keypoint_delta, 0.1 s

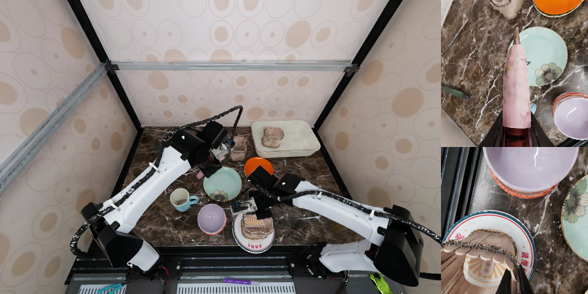R 119 682 228, -38 93 -4, -24 -5 97, 8. L -34 537 357, 11 90 42, 60 27 -75, 23. Camera 794, 1 77 64, 100 -1 0

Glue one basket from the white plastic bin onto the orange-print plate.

R498507502500500505504501491 L500500500486494517514506483
